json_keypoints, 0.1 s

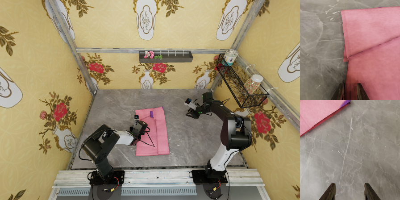R 406 -246 92, 32 51 -80, 83 -55 -2, 40. L 335 145 17, 75 5 -65, 6 -100 -1, 19. Camera -122 50 877, 64 0 -77, -1 -100 0
{"right": {"points": [367.4, -307.3, 187.4, 381.3, -229.3, 92.4, 431.2, -262.5, 91.4]}, "left": {"points": [244.3, 138.3, 95.9, 335.9, 125.3, 17.0, 333.6, 164.1, 17.5]}}

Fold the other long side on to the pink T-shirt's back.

{"right": {"points": [367.4, -307.5, 187.3, 381.1, -229.2, 92.4, 431.3, -262.6, 91.3]}, "left": {"points": [245.6, 138.5, 96.0, 336.7, 135.0, 17.2, 335.5, 155.0, 17.5]}}
